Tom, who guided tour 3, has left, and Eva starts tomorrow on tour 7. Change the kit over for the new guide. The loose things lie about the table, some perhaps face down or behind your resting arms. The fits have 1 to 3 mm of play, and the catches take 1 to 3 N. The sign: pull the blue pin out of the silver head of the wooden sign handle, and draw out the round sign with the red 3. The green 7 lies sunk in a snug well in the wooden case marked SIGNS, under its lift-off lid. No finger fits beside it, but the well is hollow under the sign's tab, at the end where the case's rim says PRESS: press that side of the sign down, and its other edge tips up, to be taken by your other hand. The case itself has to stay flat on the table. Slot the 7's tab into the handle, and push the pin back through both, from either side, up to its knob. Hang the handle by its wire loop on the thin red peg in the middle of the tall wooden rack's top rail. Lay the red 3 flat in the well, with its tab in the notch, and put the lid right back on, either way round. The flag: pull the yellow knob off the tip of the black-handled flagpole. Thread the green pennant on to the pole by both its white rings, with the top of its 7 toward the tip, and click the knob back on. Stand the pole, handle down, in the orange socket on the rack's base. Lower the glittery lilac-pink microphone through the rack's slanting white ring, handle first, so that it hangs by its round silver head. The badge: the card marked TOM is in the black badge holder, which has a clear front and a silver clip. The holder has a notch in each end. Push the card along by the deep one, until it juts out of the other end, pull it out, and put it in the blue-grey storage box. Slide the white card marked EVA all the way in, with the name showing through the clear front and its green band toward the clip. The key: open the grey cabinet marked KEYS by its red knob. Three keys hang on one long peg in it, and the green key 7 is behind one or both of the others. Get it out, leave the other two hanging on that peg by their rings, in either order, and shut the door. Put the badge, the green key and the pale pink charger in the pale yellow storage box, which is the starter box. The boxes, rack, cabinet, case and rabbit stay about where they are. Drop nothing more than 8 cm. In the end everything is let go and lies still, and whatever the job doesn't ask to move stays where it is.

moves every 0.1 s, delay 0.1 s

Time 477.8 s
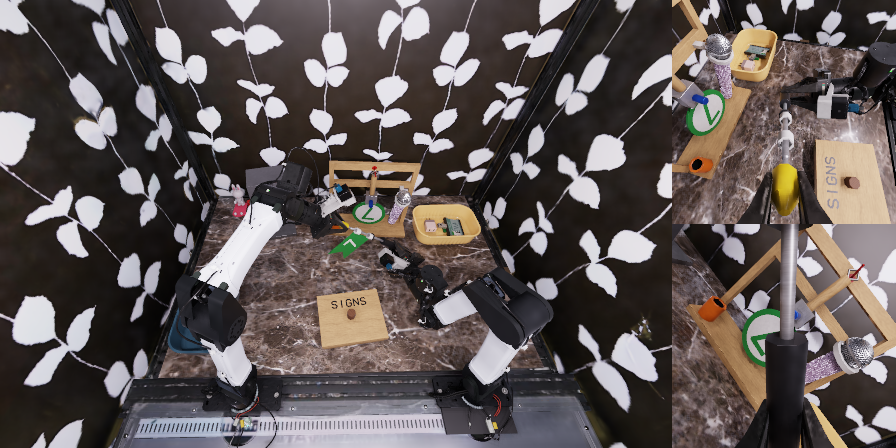C550 R548680382463501593559423525022 L508648372576562519524499403019

L503503500
L504503500
L504502500
L504502500
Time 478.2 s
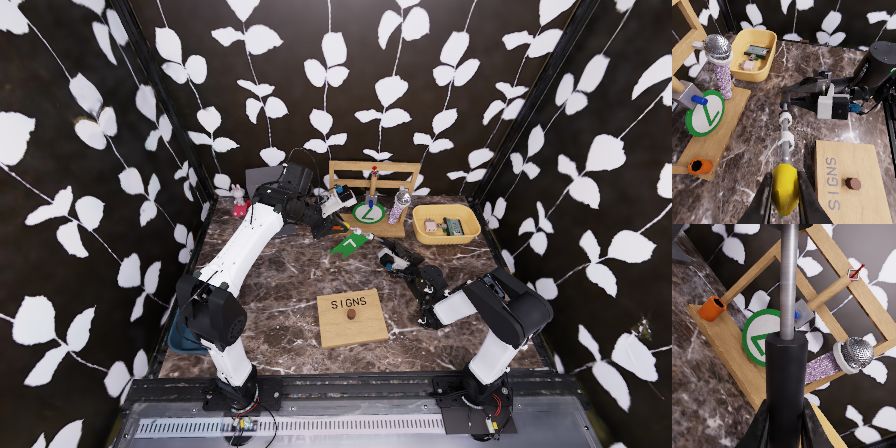C550 R548680382463501593559423525022 L509649372577562519524500403019

L503503501
L502503501
L502502501
L502502501
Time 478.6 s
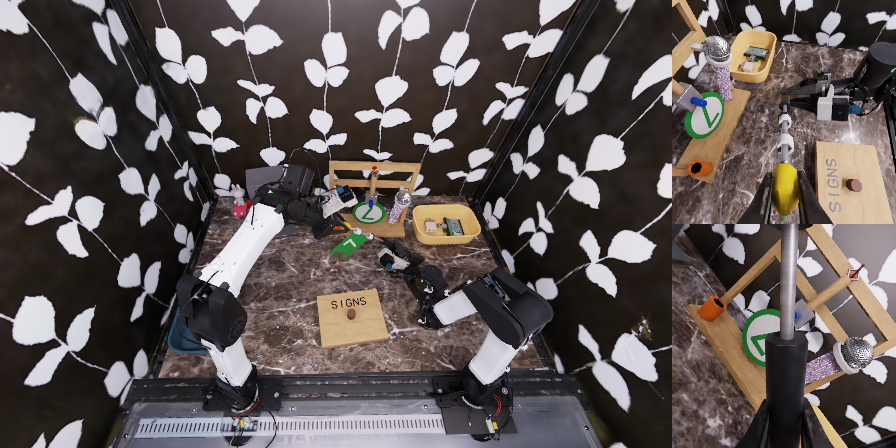C550 R548680382463501593559423525022 L509649372577561519524500403019

L501502501
L501502501
L501502501
L501502501
L501502501
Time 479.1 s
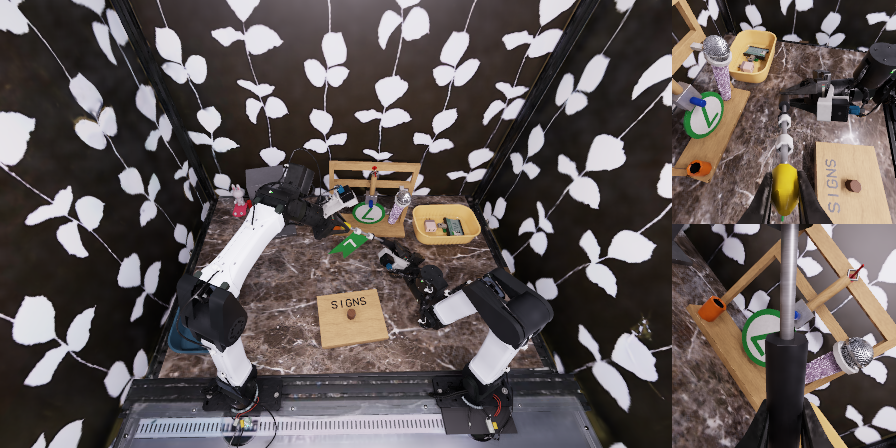C550 R548680382463501593559423525022 L510649371577561519524499403019

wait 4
L501502501
L502503501
R499500500 L503504502
R499500500500499500490 L504505502
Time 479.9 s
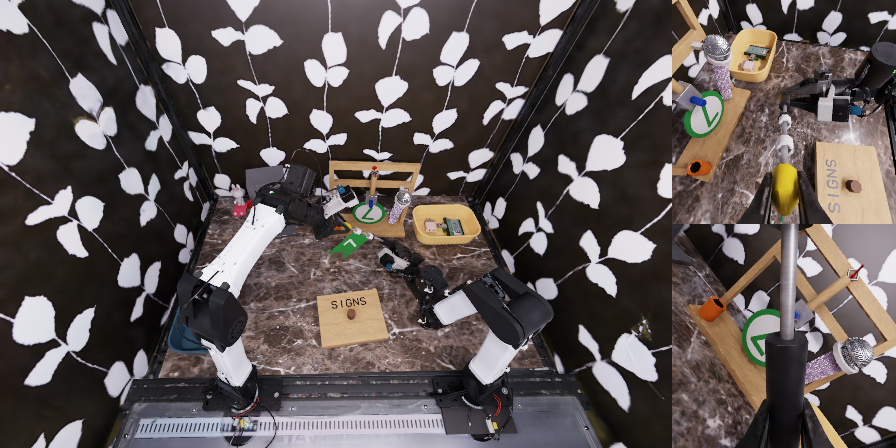C550 R548680382463501593559423525022 L510649372576562519525500403019

R499499500 L505505502
L505506502
R498499500 L506507502
R498499500501499500490 L506508501
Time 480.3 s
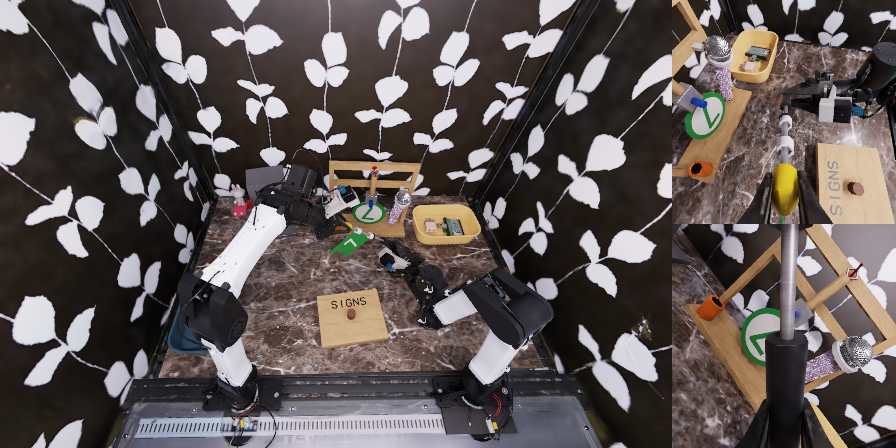C550 R549680382464501593559423524022 L511650372576562520525501403019

R497498499 L507508501
R497498499 L507509501
R497498499 L507509501
R496498499501498500490 L508509501
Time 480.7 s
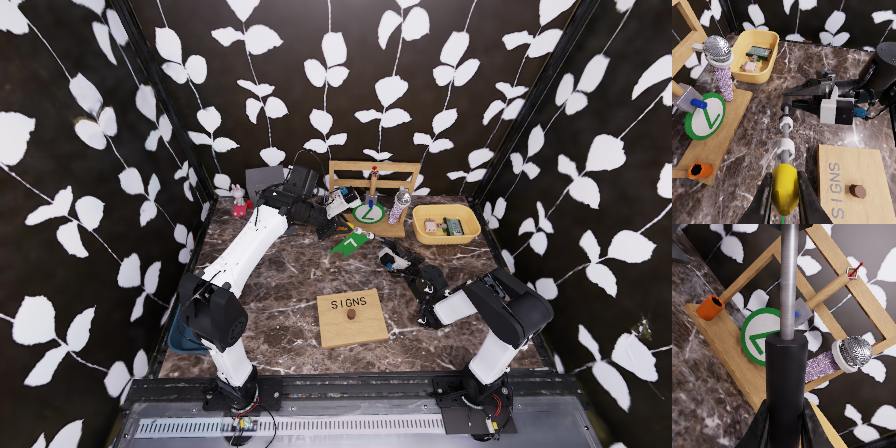C550 R549680382464501593559423524022 L511650372576561521525501403019

R496498499 L508510501
R495497499501497501490 L509511500
R495497499501497501490 L509511500
R494497499501497501490 L508511500497501500490
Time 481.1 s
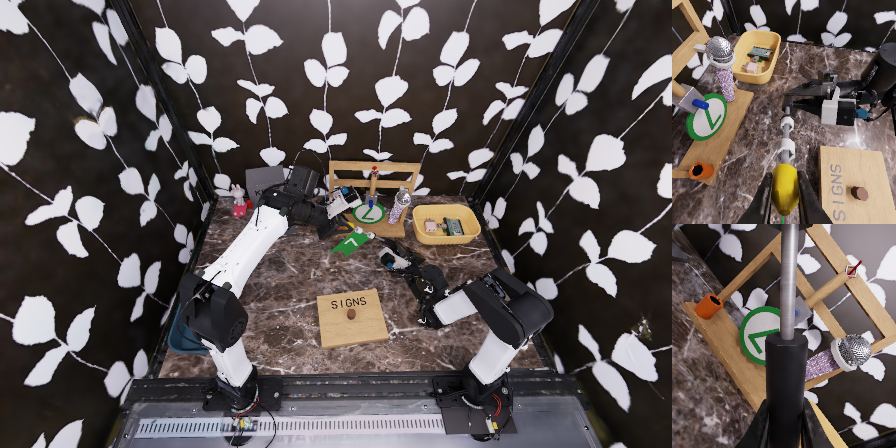C550 R549680382464501593560423524022 L512651373576562521526501403019

R496498499 L506509501
R496497499 L506509500
R496497499 L506509501
R496497499 L506509501
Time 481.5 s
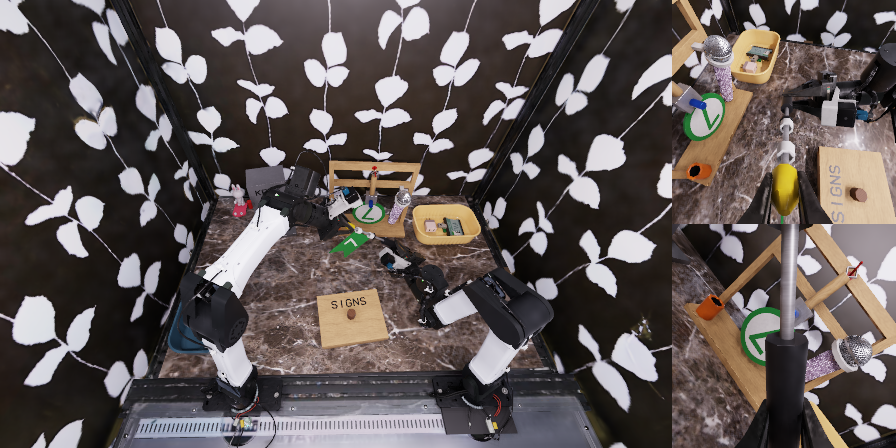C550 R549680382464501593560424524022 L512651373576562521526500404019

R496497499 L506509500
R496497499 L505508500
R496496499 L505507499
R496496499 L505507499
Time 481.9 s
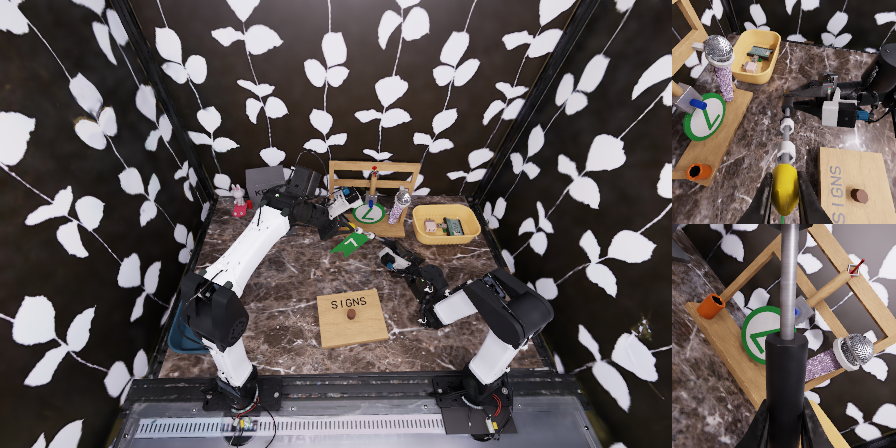C550 R549681382464502593560424525022 L513651373576561521527500404019

R498498499501499500490 L502504500499501500490
R501501500499501500490 L500500500500500500490
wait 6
L500500500500500500526
L500500500500500500526
R503501501 L500501500500500500518
R511503505499505500490 L497500501
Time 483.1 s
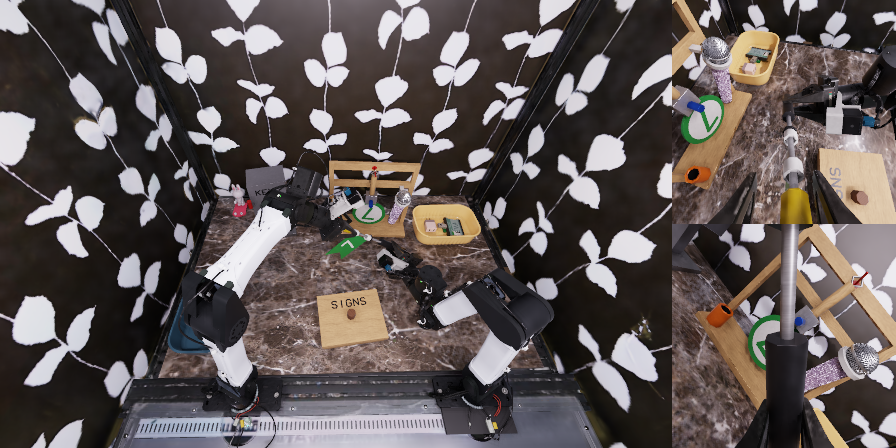C550 R545680380459501591559424528022 L514651373576561521525501403043

R512504506499506499490 L496499501
R511504505499505499490 L496499501
R510504504499504499490 L497499500
R507504503499503500490 L498499499
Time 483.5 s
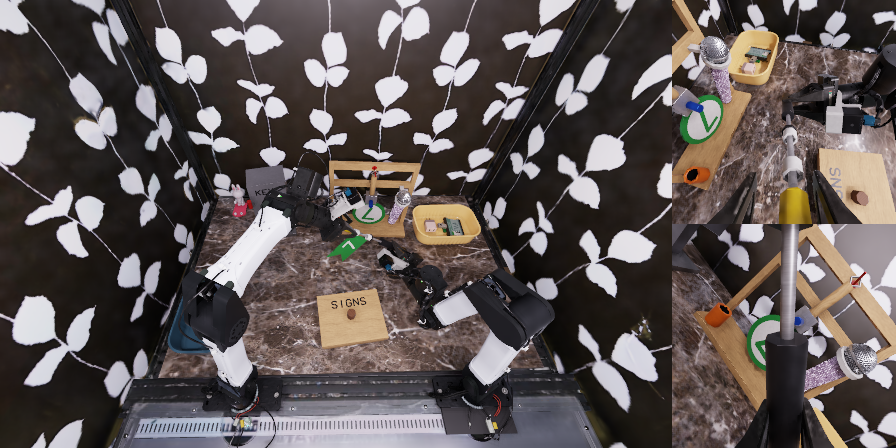C550 R547680381461501592560424526022 L514651373576561520525501403043

R503504501 L498499499
R500504500 L498499499
R500504500 L498498499
R499503500 L499498499
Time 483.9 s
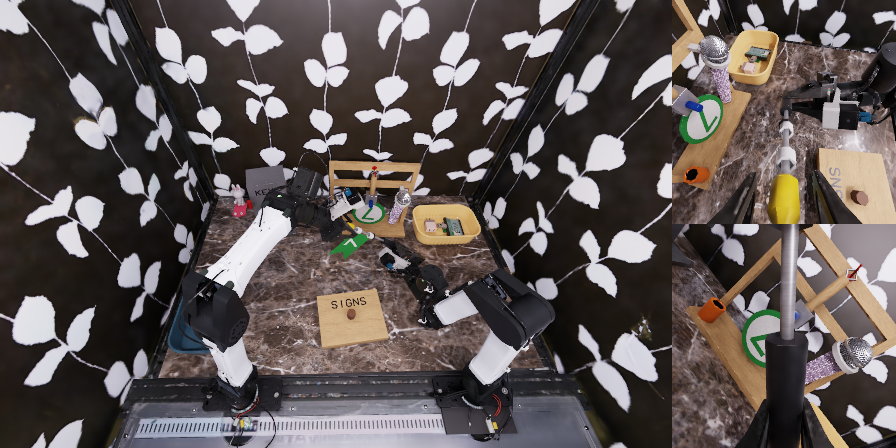C550 R548680382463501593560424525022 L514652373576561520525500403043

R499503500 L499498499
R499503500 L499498500
R499503500 L499498499
R499502500 L499498499
hold
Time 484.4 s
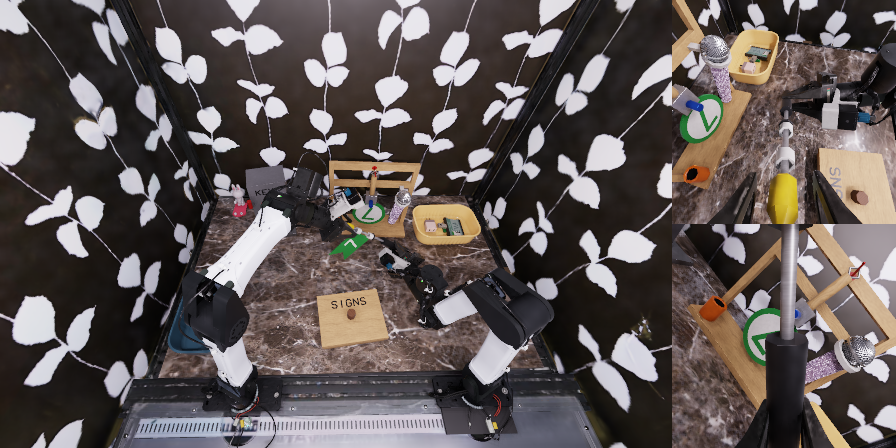C550 R548681382463502593560424526022 L514652373576561520526500403043

L499498499
hold
L500498500
L500498500
L500498500
L500498500
L500498500
L500498500
L500498500
L500498500
L500498500
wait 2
L500499500499501501480
L500499501498502502480
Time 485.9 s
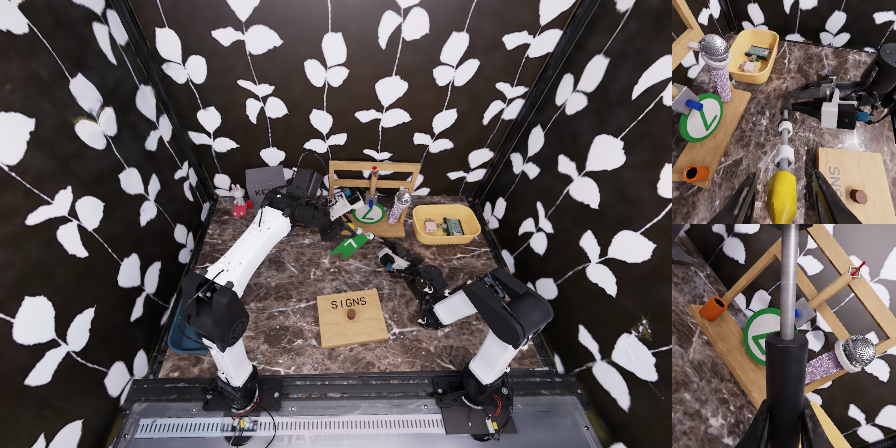C550 R548681382463502593560424525021 L513652372576562520526500403035

L500499501498502503489
L501505502496503504500
L501515502495503504500
L502519503495502504500
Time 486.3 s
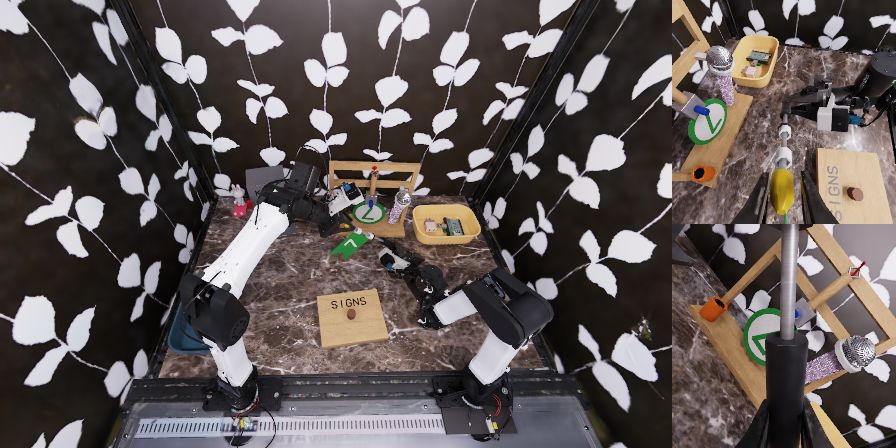C550 R548681382463502593560424525021 L513647372576562520525501403024

L501518502495502503500
L502514503497501502500
L502512503497501501500
L502506502
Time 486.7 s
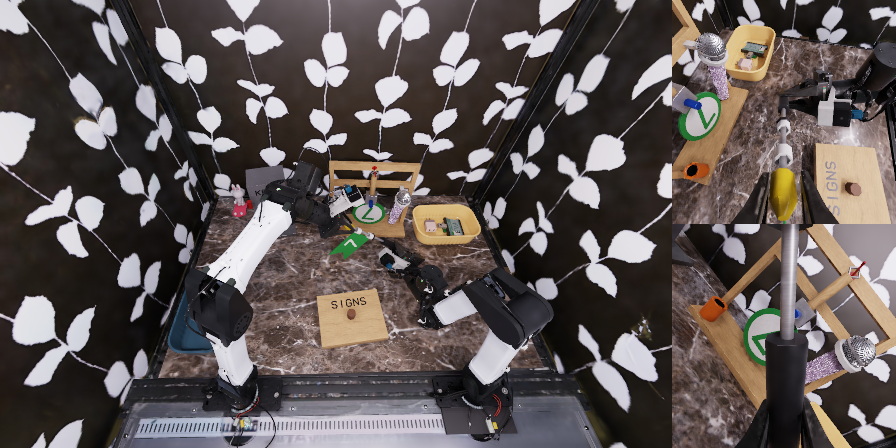C550 R548681382463502593560424525021 L513651373574565517524498403024

L501502501
hold
hold
L501499500500500500489
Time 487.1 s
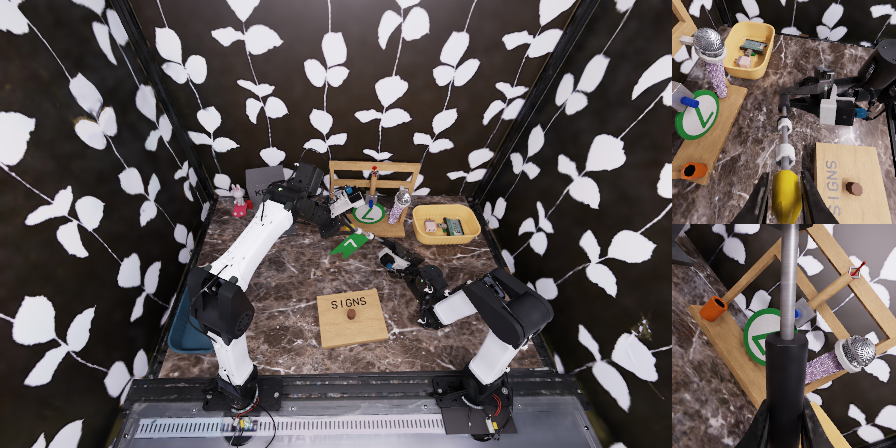C550 R548681382463502593560424525021 L513651373574565516523498403024

L501500500500500500489
L501500500500500500493
L501500500500500500494
L501500500500500500494
L501500500500500500504
L500500500
L500500500
hold
R499499499 L501501500
R499499499501499500490 L502502500
R498498499 L503503500
R498498499 L504504501
R497497499502499500490 L504504502
R498496499 L504505502500501500500
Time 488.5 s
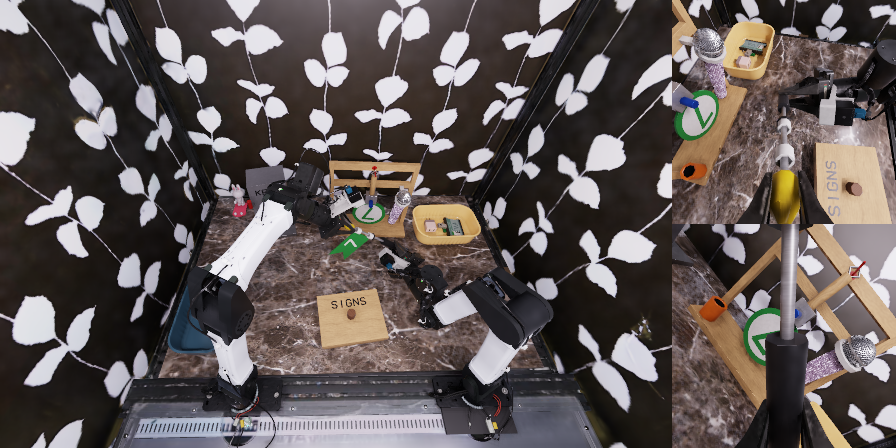C550 R548681382463502593560424525021 L513651373575565516523498403019

R497495499502498500490 L505506501
R496494499503497500490 L505507501
R495493498503496501490 L506507500
R494492498504496501490 L507508500
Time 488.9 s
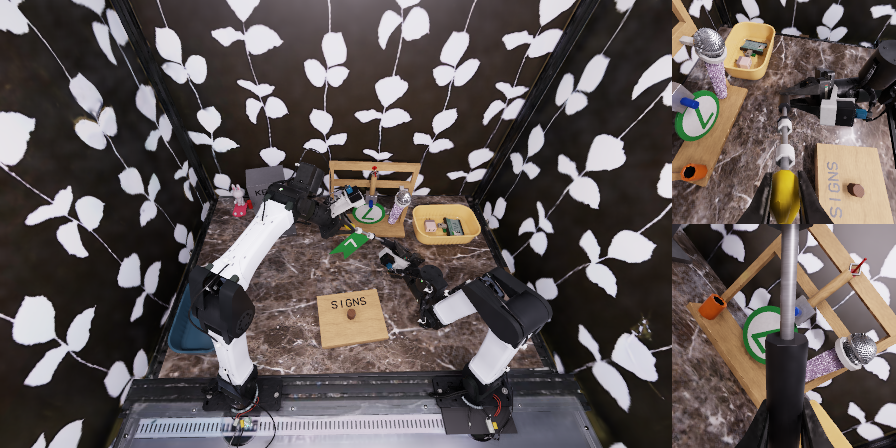C550 R549681382464502593560424525021 L513652373575565516523498403019

R493491498504496501490 L507508499
R491490497504495501490 L507509499499501500500
R491490497504495501490 L507509499
R491490497504495501490 L507509499
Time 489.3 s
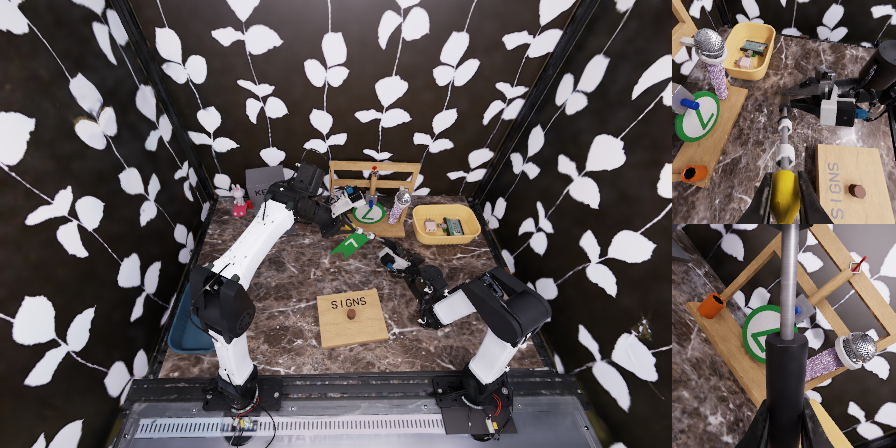C550 R549681382464502593560424525021 L514652374575564517523498403019

R491490497504495501490 L507509498
R491490497504495501490 L507509498
R490489497504495501490 L506508498
R490488496505495501490 L505507497
R490488496505495501490 L505506496
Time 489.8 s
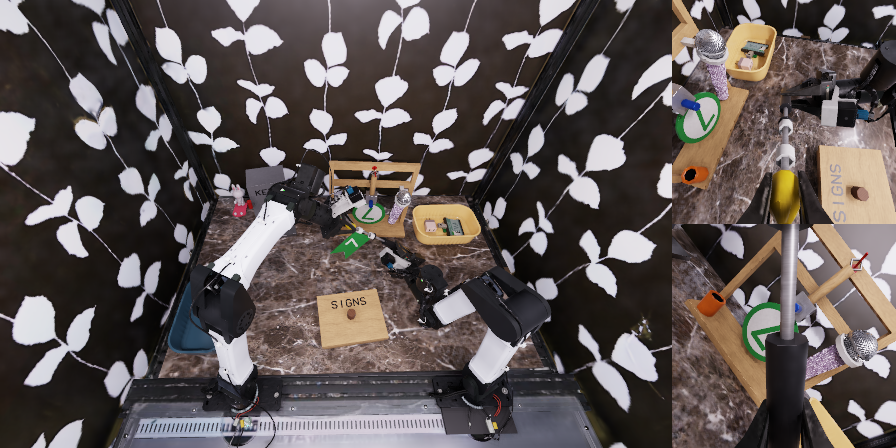C550 R549682383465503593560424525021 L514653374575564517523498403019

R490488496505495501490 L505506496
R489487496505494501490 L505507496499502501500
R488486496506494501490 L506507496500503501500
R487485496506493502490 L506507496501504501500
R486484495506493502490 L507508495502505501500
R485483495507492502490 L507508495502506501500
R484482495508491502490 L507509495503507501500
R482481495508491502490 L508509495503507502500
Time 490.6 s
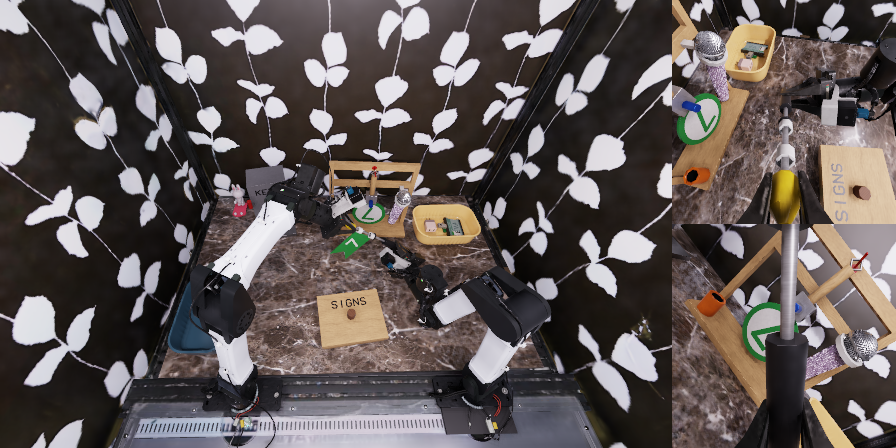C550 R549682383465503593560424525021 L514653374575564517522501402019

R481480494508490503490 L508510495503507502500
R480478494509490503490 L509510495502507501500
R479477494509489503490 L509510494502507501500
R479477494509489503490 L509510494501506501500
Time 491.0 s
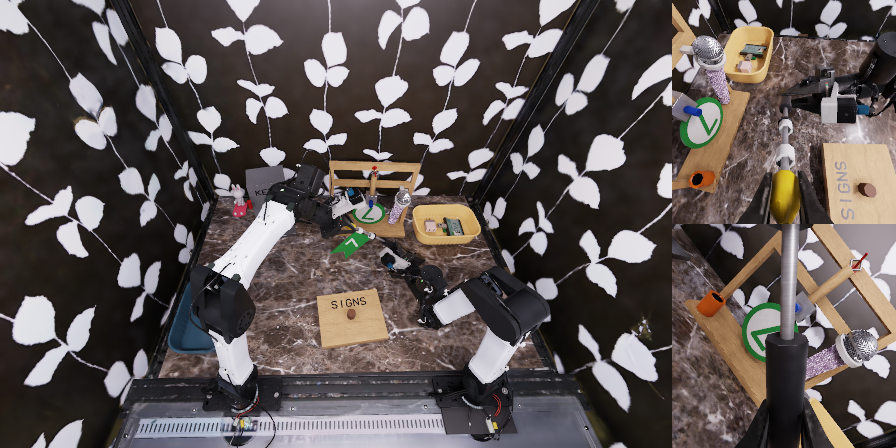C550 R549682383464502593560424525021 L514653374575564517518505402019

R479477494509489503490 L509510495500505501500
R479477494509489503490 L509511494499505501500
R479477494509489503490 L509510494499504501500
R479477494509489503490 L509510494499504501500
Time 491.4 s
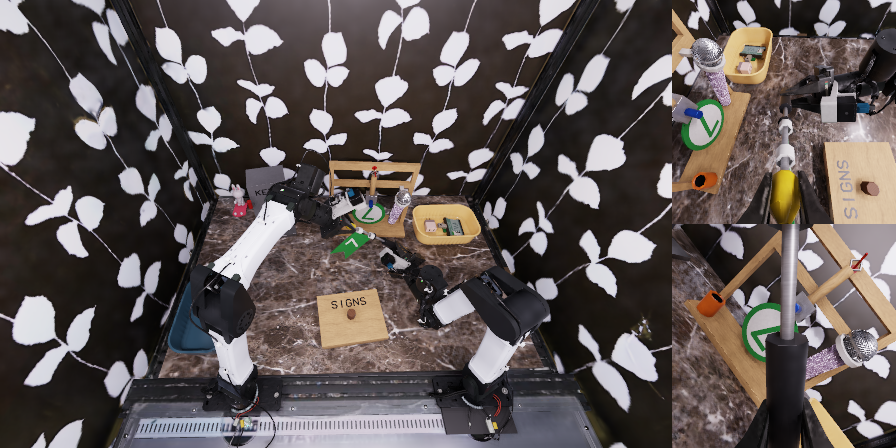C550 R549682383464502593560424525021 L514653374575564517517506402019

R479477494509489503490 L509510494499504501500
R479477494509489503490 L509510495499504501500
R479477494509489503490 L509510495498504501500
R479477494509489503490 L509510494498504501500
R479477494509489503490 L509510494498504501500
R481479494508490502490 L508509495499504501500
R483481495508491502490 L506507495499503501500
R485482495507492502490 L504506495499503501500
R487484495506493502490 L503504495
R488486496505494501490 L501503495
R490487496504495501490 L500501495499502501500
R492489497503496501490 L498499495
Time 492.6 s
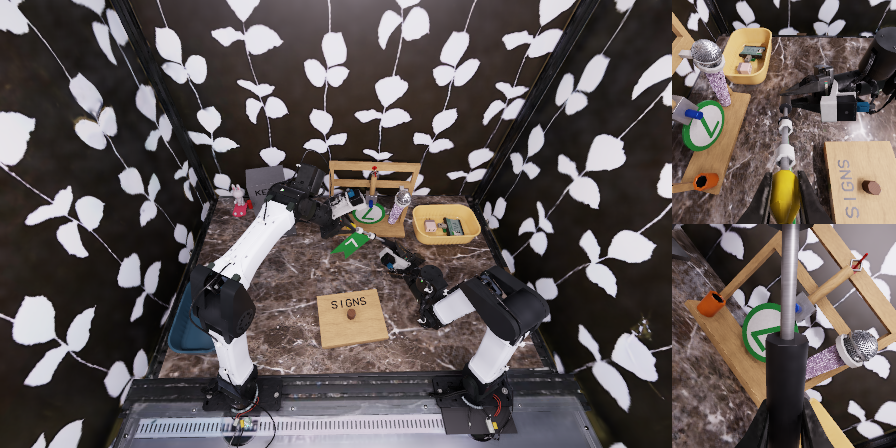C550 R549682383464502593560424525021 L514653374575564517516507402019

R494491497503497501490 L497498496
R496492498502498500490 L496496496500501501500
R499494498501499500490 L495495497
R501496499500501499490 L494494498
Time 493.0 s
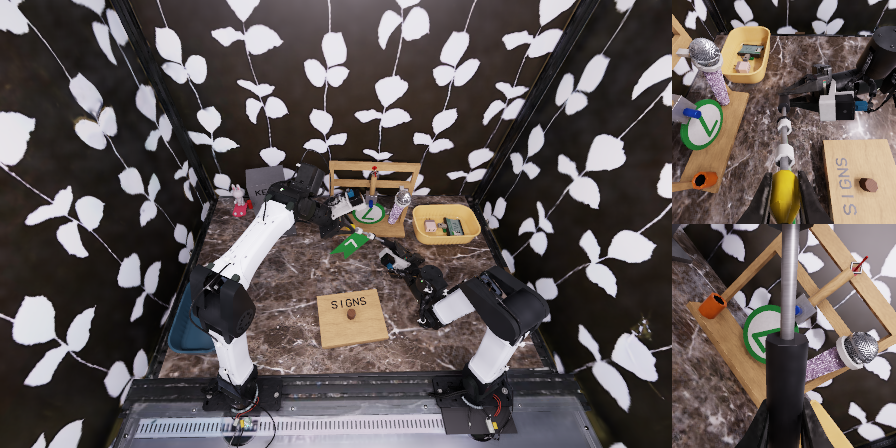C550 R549682382463502593560424525021 L514652374575565516516506401019

R503498499499502499490 L493493498501499500500
R503498500 L493493499
R504498500 L494493499
R504498500 L494493499
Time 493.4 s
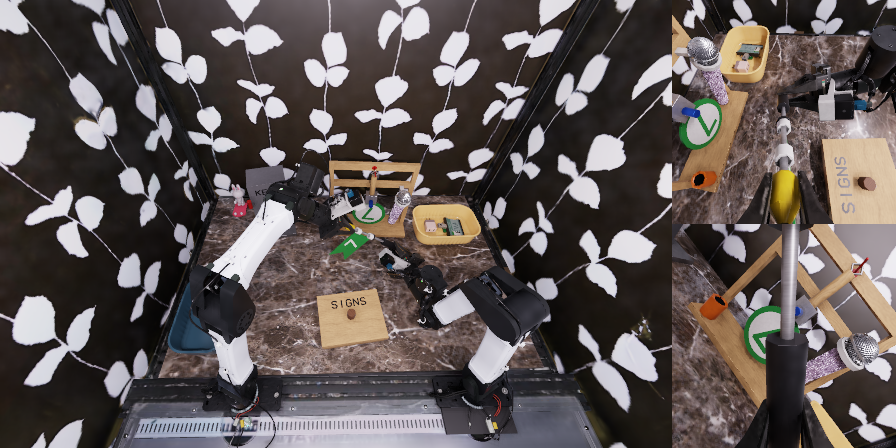C550 R548682382463502593560424525021 L513652373575565516516506401019

R504498500 L494493499
R504498500 L494493499
R504498500 L494493499
R504499500 L495493499
R504500501 L496495498
R504503501 L497497499
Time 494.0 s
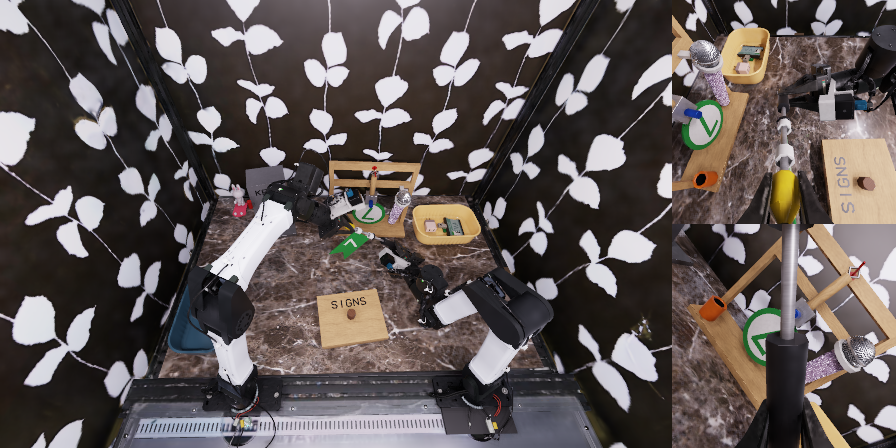C550 R548680382463501593560424525021 L513651373575564516516507401019

R505504501 L498499500
R505505502 L498500500
R505505502
R504505501
R504505501
R504505501
R504505501
R503505501
R503504501
R503504501
R503504501
R503504501
R503503501
R502503501
R502503500
R501503500
R501503500
R501503500
R502503500 L501500501
R501503500 L502501501
R501503500 L503501501
R501502500 L504502501
R501502500 L505503501
R501502500 L506504501
